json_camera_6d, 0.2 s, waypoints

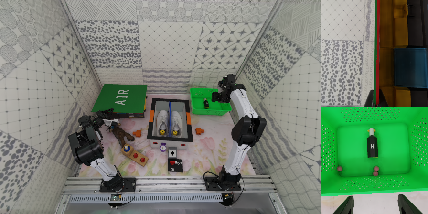R 408 -51 939, 2 20 98, 100 8 -4, 59. L -328 23 873, 52 -65 56, -1 65 76, 5. Camera 886, 2 -63 -77
{"right": {"position": [0.408, -0.051, 0.939], "rotation": [0.089, -0.976, 0.198, 0.996, 0.083, -0.038], "gripper": 0.059}, "left": {"position": [-0.328, 0.023, 0.873], "rotation": [0.852, 0.405, -0.333, -0.009, 0.647, 0.762], "gripper": 0.005}}

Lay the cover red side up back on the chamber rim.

{"right": {"position": [0.408, -0.051, 0.939], "rotation": [0.089, -0.976, 0.199, 0.996, 0.083, -0.038], "gripper": 0.060}, "left": {"position": [-0.316, -0.018, 0.816], "rotation": [0.835, 0.335, -0.437, 0.110, 0.676, 0.729], "gripper": 0.000}}
